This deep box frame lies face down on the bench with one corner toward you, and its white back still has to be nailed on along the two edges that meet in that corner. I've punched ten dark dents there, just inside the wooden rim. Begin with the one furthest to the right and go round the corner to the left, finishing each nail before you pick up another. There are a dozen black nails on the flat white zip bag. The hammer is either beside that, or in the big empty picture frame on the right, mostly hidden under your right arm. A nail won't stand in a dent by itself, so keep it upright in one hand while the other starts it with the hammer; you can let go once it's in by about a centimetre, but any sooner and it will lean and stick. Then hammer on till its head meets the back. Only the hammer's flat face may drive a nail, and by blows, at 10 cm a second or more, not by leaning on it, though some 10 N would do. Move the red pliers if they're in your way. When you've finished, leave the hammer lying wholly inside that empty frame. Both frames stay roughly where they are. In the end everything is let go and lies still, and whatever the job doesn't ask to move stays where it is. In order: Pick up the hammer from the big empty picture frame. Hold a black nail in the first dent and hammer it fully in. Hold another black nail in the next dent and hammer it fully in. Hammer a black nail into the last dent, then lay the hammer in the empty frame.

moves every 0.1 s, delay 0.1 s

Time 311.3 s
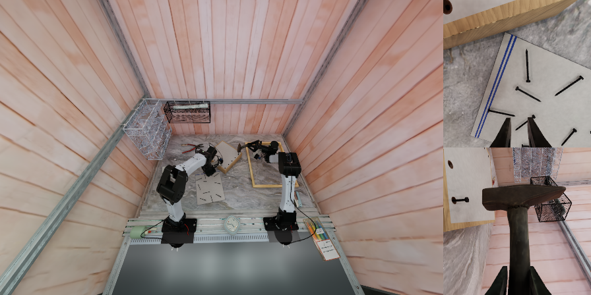C551 R558688413405497530506400508021 L484702359508599507556501417017

R499525500 L493480519506505503500
R500506499 L492481518506505503500
R500495498497501499490 L493482519506505503500
R500482498496501499490 L493483518506505503500
R500467498497501499490 L492484518505506504500
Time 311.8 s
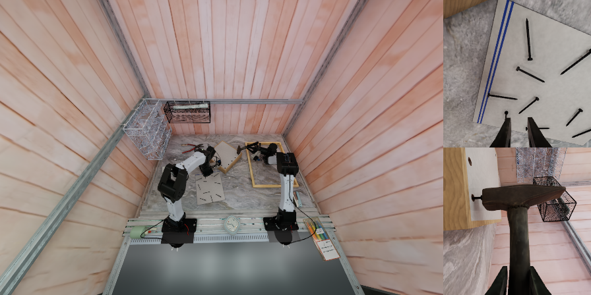C551 R558689413405496530506400506021 L478703356498600498551499414017

R500456498 L492484518505505504500
R500478499 L492485518505505504500
R500509499 L491486517505505503500
R500539500 L491487516505505503500
R500556501497501500490 L490488516505505504500
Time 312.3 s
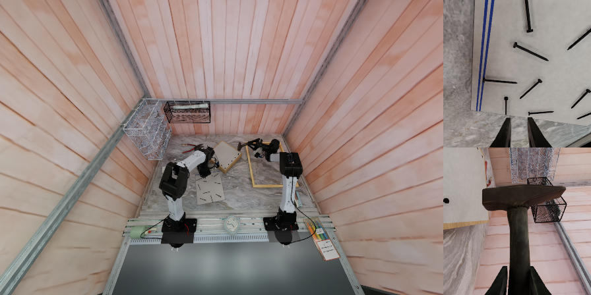C551 R558679413405496530506400504021 L472703353489599490547496412017

R500565501497501500490 L491489516504505504500
R500563500 L491491516504505504500
R500525500 L492493517505504503500
R500505499 L493495518506504502500
R500496499496501498490 L495497518507503501500
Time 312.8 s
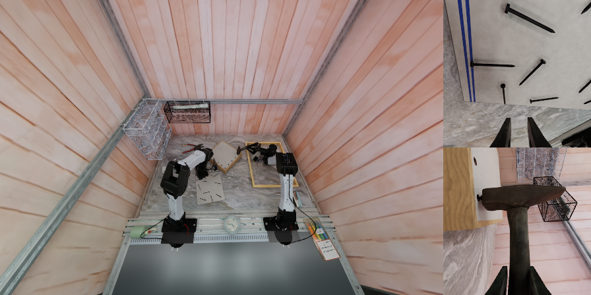C551 R558690414405495530507400504021 L467704351480597484543494410017

R500494499496501498490 L498497518508502499500
R500486498497500499490 L499498517508502498500
R500480499 L501499519509501497500
R500477498 L502499522510501497500
R500476498 L504498524511501497500
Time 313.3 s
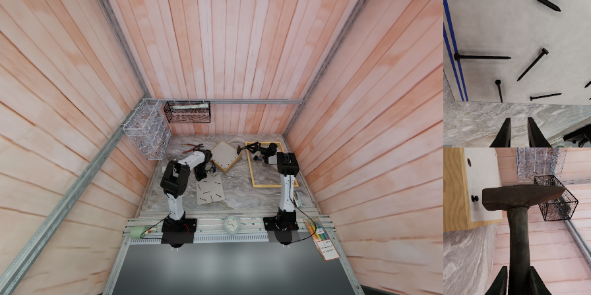C551 R558688414405496530506400507021 L464707349477595481542492409017

R500478498 L505497525512501496500
R500482498 L505497524512501496500
R500486498 L505497524511501496500
R500487498 L505495525511500496500
R500486498 L505495525512500496500
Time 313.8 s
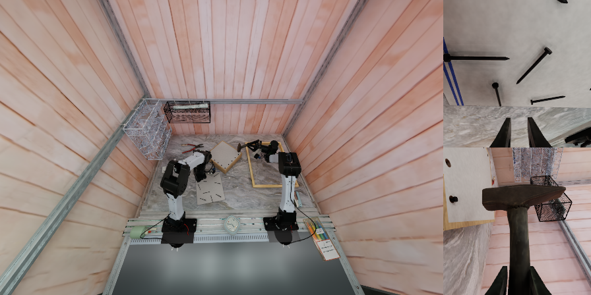C551 R558682414405496530506400506021 L463708348477595481541492409017

R500485498 L505495525512500496500
R500486498 L506495524511501496500
R500489497 L506493525512501496500
R500491498 L507492525512501496500
R500492498 L506492525511500496500
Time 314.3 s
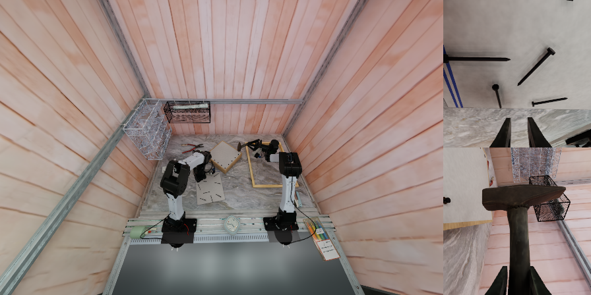C551 R558681414405497530506400507021 L463709348477595481541492409017

R500492498 L507491525512500496500
R500492498 L506491524511500497500
R500493498 L506491520509500497500
R500496498 L504491514507500498500
L502493507504500499500
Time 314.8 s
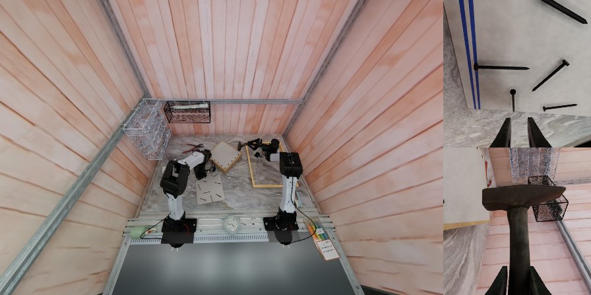C551 R558678414405496530506400507021 L464709353479597488541497409017

R500504499 L500495502
R500504499 L500497500
R500502500
hold
hold
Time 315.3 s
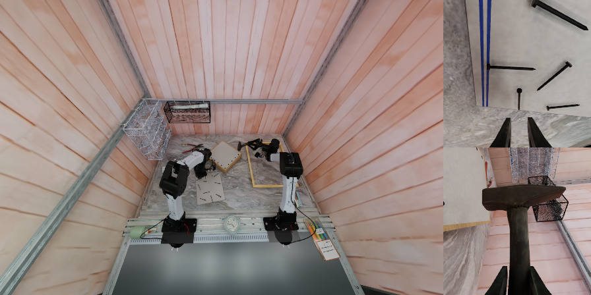C551 R558678413405497530506400507021 L465707355480598491541500409017

R500516500
R501531499
R501545499501500499490
R501560499
R500568499
R500567498
R500532498
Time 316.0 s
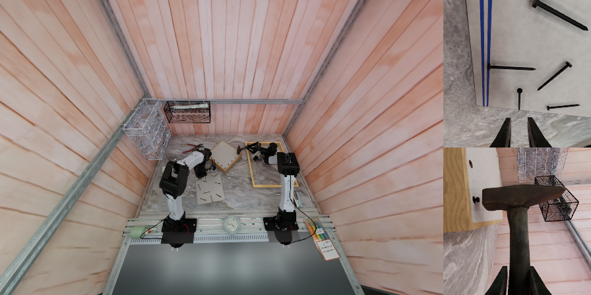C551 R558691413405497531506400507021 L465707355480598491541500409017

R500506498
R500496498
R500482498
R500468498
R500456499
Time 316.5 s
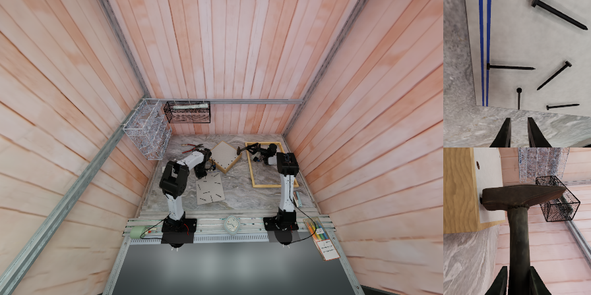C551 R558689413405497530505400507021 L464707354480598491541500409017

R500480500
R500512500
R500542501
R500558501497500500490
R500567501497500500490
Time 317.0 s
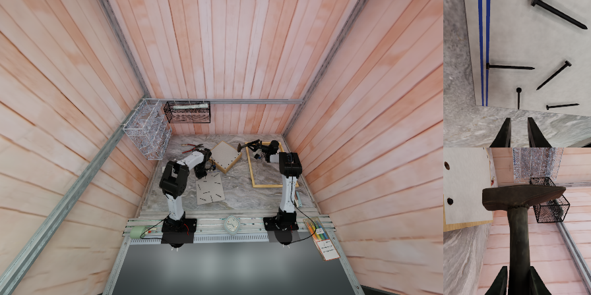C551 R558683413405497530505400504021 L464707354480598490541499409017

R500564501
R500527501 L499505499
R500510500 L498511499
R501500499496501500490 L497515498
R501498499496501500490 L496515498
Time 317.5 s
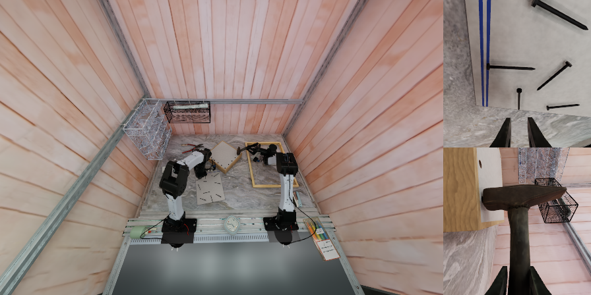C551 R557691413405496530505400503021 L464708354480598491541500409017

R501490499496501500490 L497515499
R500482501 L498514500
R501477501 L498515500
R501476502 L497516499
R501481501 L497515499
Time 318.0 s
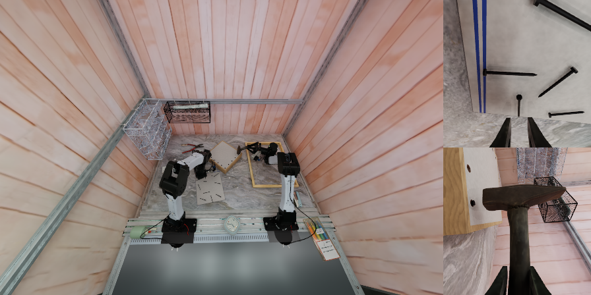C551 R557687412405497530505400506021 L464710354480598492541501409017

R500488501 L497515498
R500491501 L497515497
R501491501 L497516497
R501489501 L497516497
R501488501 L497516497
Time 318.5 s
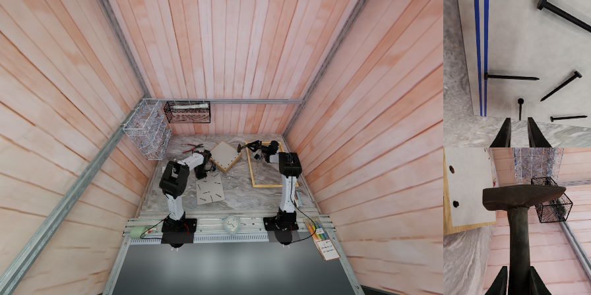C551 R557682412405497530505400507021 L465711355481598493541502409017

R500490501 L496515496
R501493501 L496515496497500501500
R501496501 L496515496497500501500
R501497501 L496514496497500501500
R500497501 L497512496497500501500
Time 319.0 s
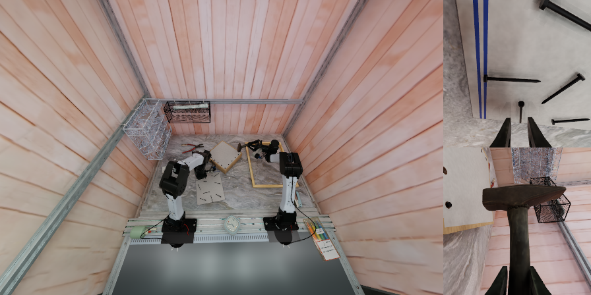C551 R557681412405497530505400507021 L464712355481598493541501409017

R500496501 L498509498
R501497501 L500505499
R501497501 L500502500
R501498501 L500502500
L500502500
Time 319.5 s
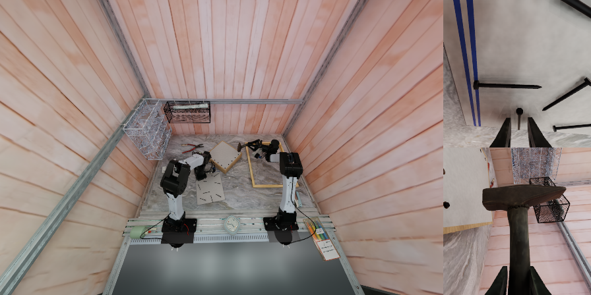C551 R557680412405497530505400507021 L464714354480598491541500409017

L500502500
L500502500
L500502500
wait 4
L500502500500500500483
L500502500500500500483
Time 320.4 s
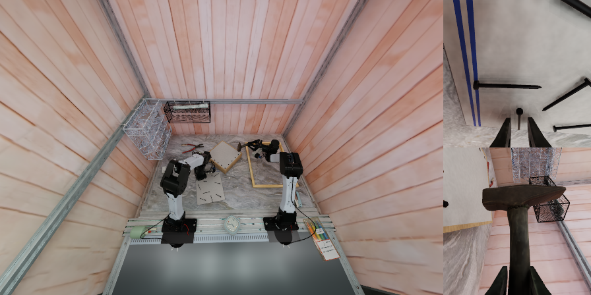C551 R558680413405497530505400507021 L464714354480598491541500409012

L500502501500500500494
L500500501
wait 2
R498491501500498500490 L500489501
R495481502500495500490 L500478500
R493473504499493500490 L501466501506498494499
R491466505500491500490 L501456501511495489499
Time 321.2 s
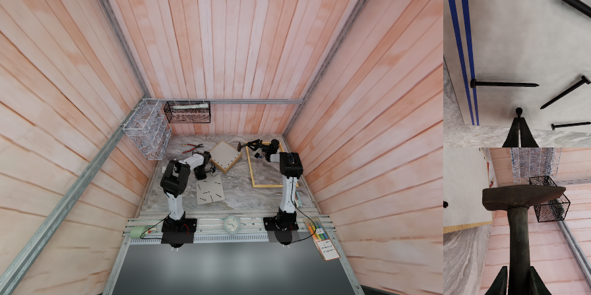C551 R557678413404497529505400508021 L463713354480598490541499409001

R491471502500493500490 L506448503516493484499
R492481498500494500490 L513446505518493480499
R493492496498495499490 L523452509519493479499
R494497497498496499490 L528459511518493478499
R495496498499496500490 L532463514518492477499
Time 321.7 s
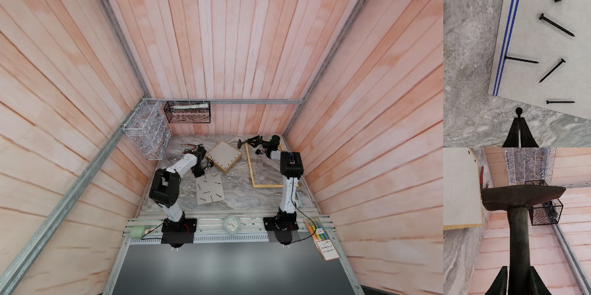C551 R557673415404497526505401509021 L466699356498600508548508413001

R495493498501496500490 L535462517519491476499
R496492498502497500490 L537461520521491475499
R497494499 L538459521522491475499
R499498500 L540457522523492475499
L542455523523492474499
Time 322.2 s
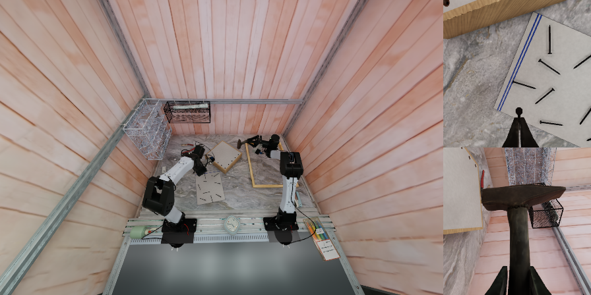C551 R555671414403497523505400508021 L473693360515596524559510420001

L542453524524492474499
L542451524524492473499
L542449525525492473499
L542446526526493472499
L541443526527493472499
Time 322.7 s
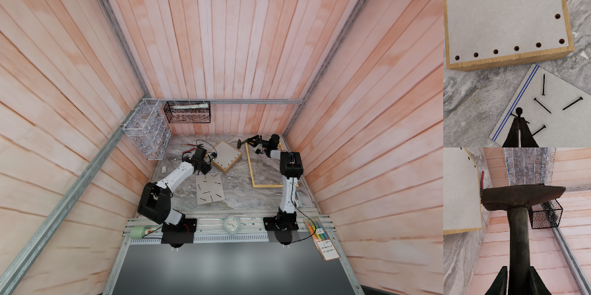C551 R555671414403497523505400508021 L485687367532583546570511430001

L541440526527493472499
L541437526528492471499
L540435527529492471499
L539436528529491471499
L538436529530491471499
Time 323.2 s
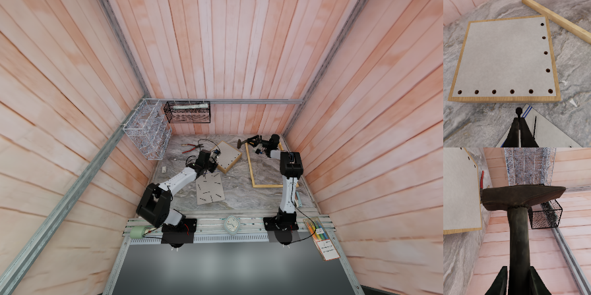C551 R555671414403497523505400508021 L498681373544563564578507438001

L539441530530490471499
L539449529528490471499
L538455527523493476499
L537454527519495481499
L536453526517497485499
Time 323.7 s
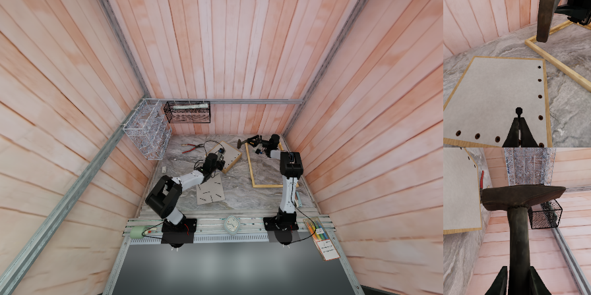C551 R555671414403497523505400508021 L510681381548543577584503446001

L538451527516498486499
L539454525515499487499
L539459523513499488499
L538464522511499489499
L538465521511500489499
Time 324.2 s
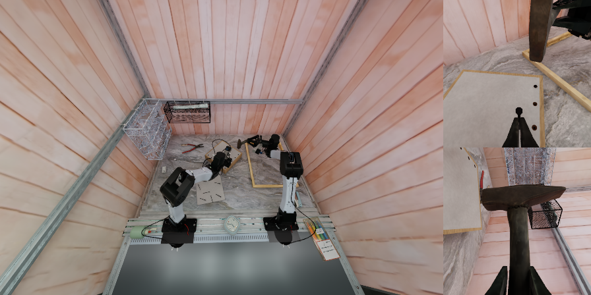C551 R555671414403497523505400508021 L523683389547538579585503448001

L534470519511500489499
L531474516510500489499
L523471511510500490499
L518466508510500489499
L514461506511500489499
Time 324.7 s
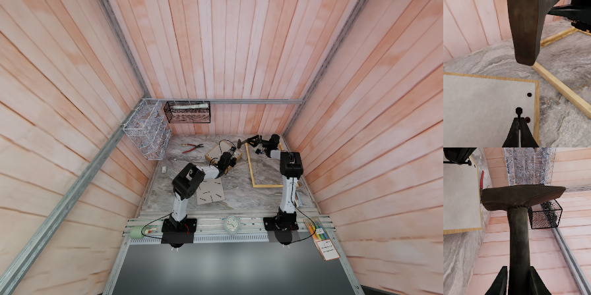C551 R555671414403497523505400508021 L529690393547539579585503448001

L513461506511500488499
L513467505511501489499
L513472504510501490499
L512475503509501490499
L511476502509501491499
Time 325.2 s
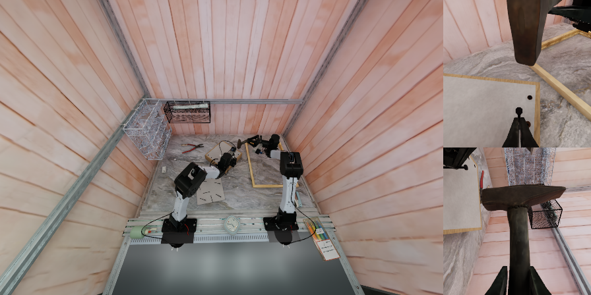C551 R555671414403497523505400508021 L530691394547536581586503448001

L510473501508501491499
L510473501508501491499
L510473501508501491499
L510475501508501491499
L510477500508501492499
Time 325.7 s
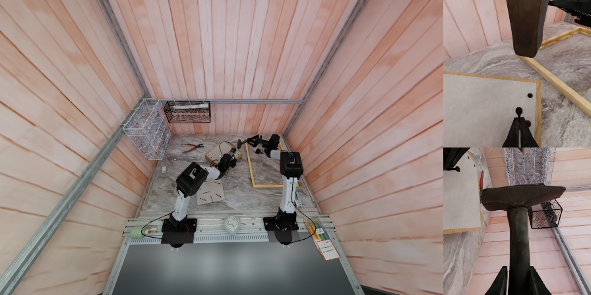C551 R555671414403497523505400508021 L530693395547535581586503448001

L510475500508501492499
L510471501508501491499
L510469501508501491499
L510469501508501492499
L510469500507501492499
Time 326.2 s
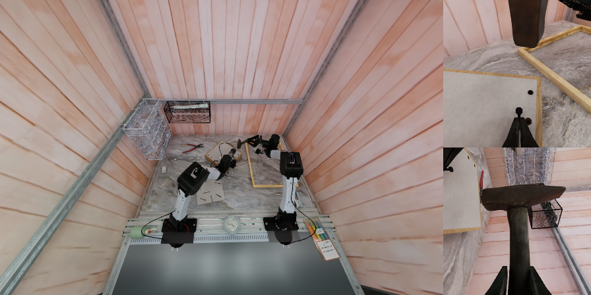C551 R555671414403497523505400508021 L530695395547535581586503449001

L510469500507501492499
L509471500507501493499
L507473501506501494499
L504477502505500495499
L501481502503500496499
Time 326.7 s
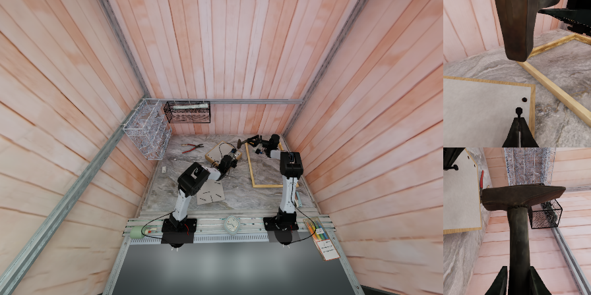C551 R555671414403497523505400508021 L532692394550529582585501448001

L501484502503500497499
L501487501
L501490501
L500494501
L500498501
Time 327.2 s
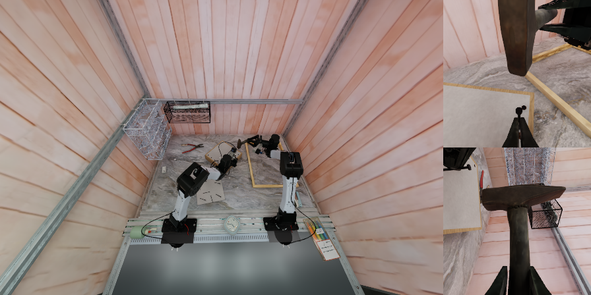C551 R555671414403497523505400508021 L533688395550526582585500448001

hold
hold
hold
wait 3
R497500495 L500508501495500504499
R493500490 L500515501490500506499
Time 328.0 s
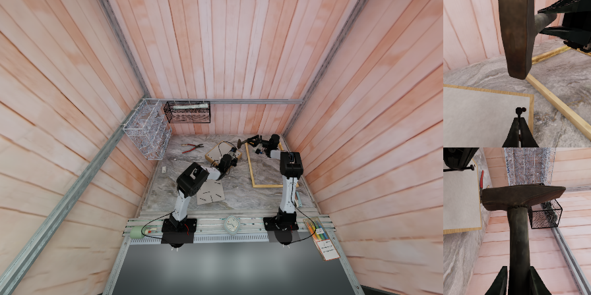C551 R555671414403497523505400508021 L533687395550526583585500448001

R494500490 L500515501490500506499
R492498487 L498521498492500505499
R490492485 L498524496493500504499
R490489485503499500490 L498525496495500503499
R492487486504499500490 L498524496495500503499
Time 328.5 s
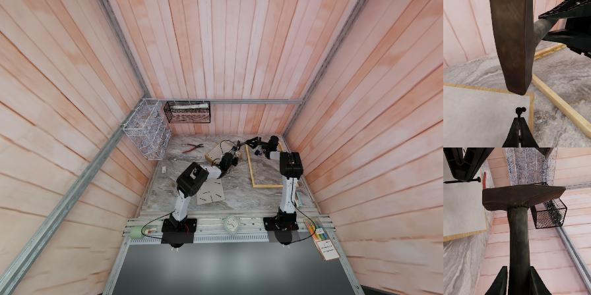C551 R554674412403498524505401512021 L534688396549531581585500448001

R493487487505499500490 L497527497495500503499
R493489487504500500490 L497530497495500503499
R492490486503500500490 L497533497495500503499
R491490485503499500490 L498536496495500503499
R492489487504499500490 L498535496495500503499
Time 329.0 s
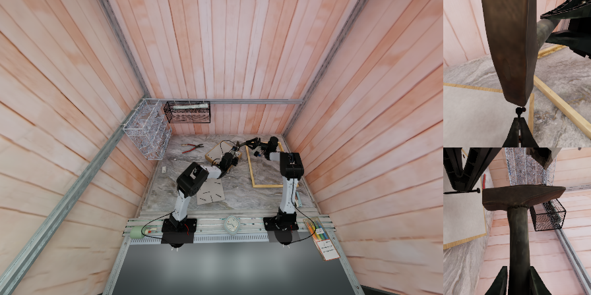C551 R552673409403498524505401512021 L534688396550530581585500448001

R495489490504499500490 L498535496495500503499
R496490492504499500490 L497533496495500503499
R497491493503499500490 L497532496495500503499
R497491493503499500490 L496533496495500504499
R497491493503499500490 L496533496495500504499
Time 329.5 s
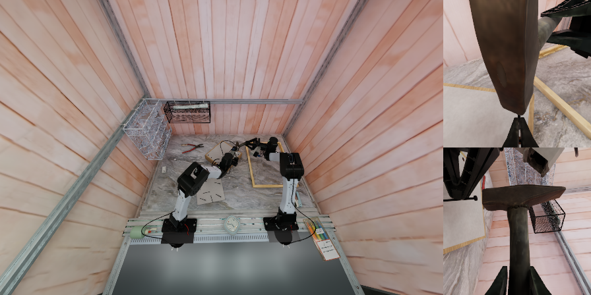C551 R551672408403497524505401510021 L534689396550530582586500448001

R497492493 L496530495495500504499
R498494495 L498519496496500502499
R499497497 L500505499
L499504499
R500503499 L499504499
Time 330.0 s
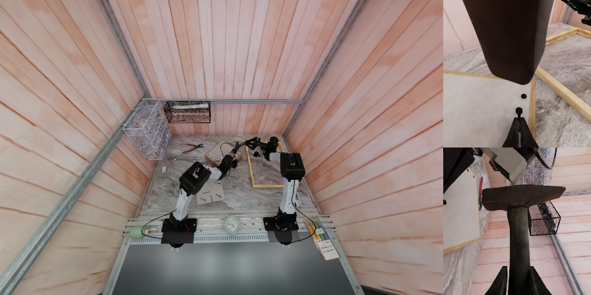C551 R550669407403497523505400507021 L533696395549534580585500448001

R500503500 L499504499
R500502500 L499504499
L499503499
L499503499
L499503499
L499503499
L499503499
L499503499
R500516501 L499504499
R501531503 L499506499
R501545504499500499490 L499507499
R501559504 L499508499
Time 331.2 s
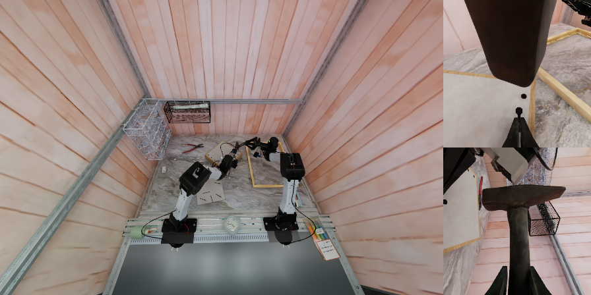C551 R550672407403496523505400505021 L533696395549534580585499448001

R501566503497501499490 L499510499
R501563502 L499511499
R501530500 L499511499
R501507500 L499508498
R501495500496500499490 L499507498
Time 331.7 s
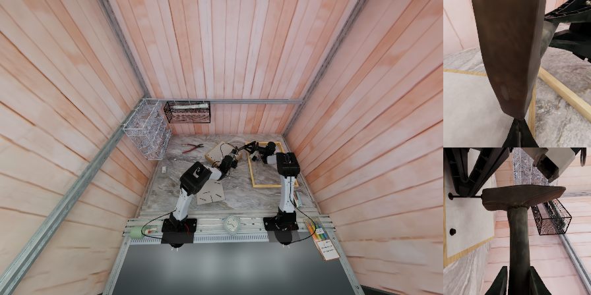C551 R550682408403496523505400505021 L533697395549533580586499448001

R501481500496500499490 L499507499
R501467500497500499490 L499507499
R501456499 L499507499
R501480500 L499507498
R501511501 L499507499
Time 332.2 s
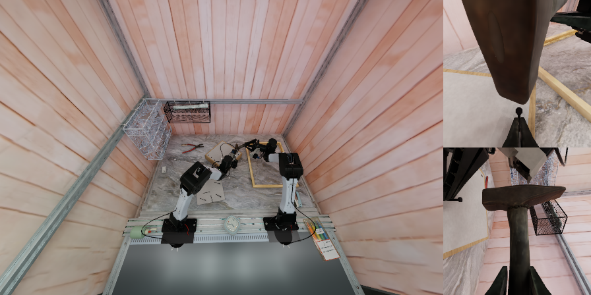C551 R550674407403497523504400507021 L533697395549533580586499448001

R501539503 L499507499
R501555504 L499507499
R501565503497500500490 L499506499
R501564502 L499506499
R501529500 L499506499
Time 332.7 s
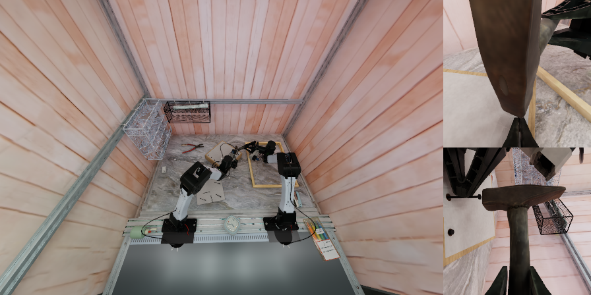C551 R550684408403497523505400508021 L533698395549534580585499448001

R501504500 L499502499
R501492500497501499490
R501478500497501499490
R501464499
R501454500
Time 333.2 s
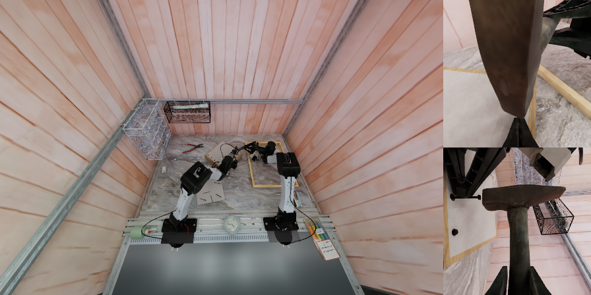C551 R550680407403497523504400507021 L533698395549534580585499448001

R501482500
R501514502
R501542504496500500490
R501557504496500500490
R501566504496500500490
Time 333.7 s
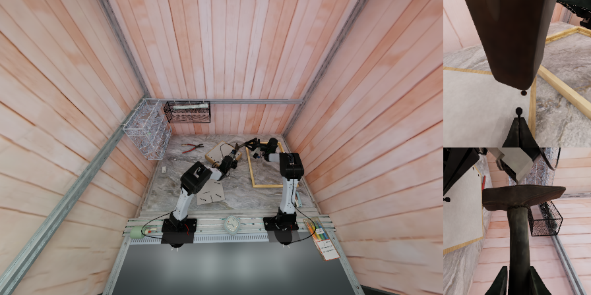C551 R550677407403497523504400505021 L533698395549534580585499448001

R501564502497501500490
R501528501
R501504500
R501495501
R501494501497501499490
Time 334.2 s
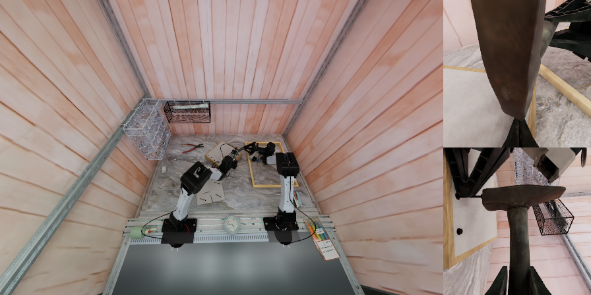C551 R550684407403497523505400506021 L533699395549535580585499448001

R501486501
R501480500
R501478500
R501480500
R501485501
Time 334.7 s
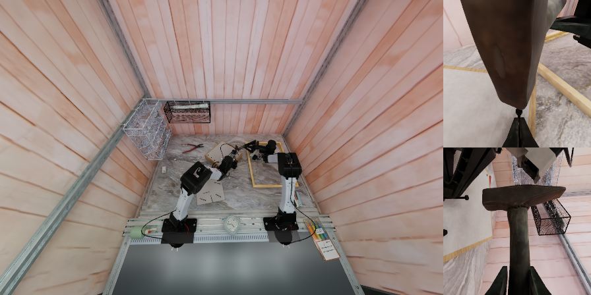C551 R550678407403497523504400506021 L533699395549535580585499448001

R501489501
R501490502
R501488502
R501486502
R501485502
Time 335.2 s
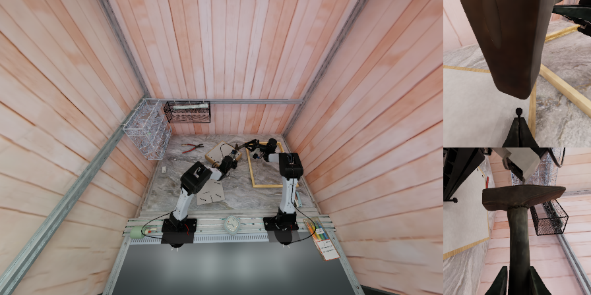C551 R550675407403498523504400509021 L533699395549535580585499448001

R501488502
R501490502
R501492502
R501493503
R501493502
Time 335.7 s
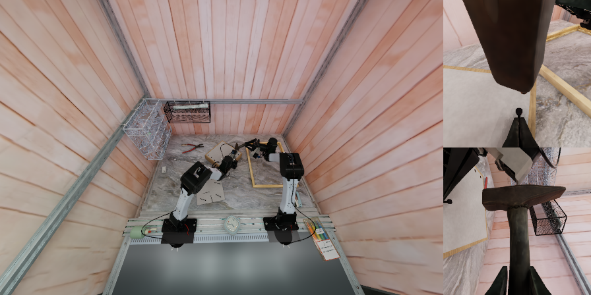C551 R550674407403498523504401509021 L533699395549535580585499448001

R501493502
R501493503
R501493503
R501495503
R501497502
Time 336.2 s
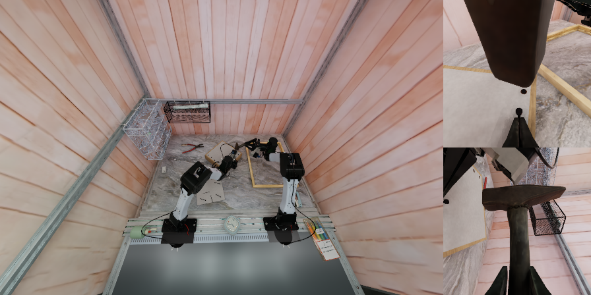C551 R550673407403498523504400509021 L533699395549535580585499448001

R501498502
hold
hold
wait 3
R499501498 L500496500500500500514
R499502496 L500493500500500500512
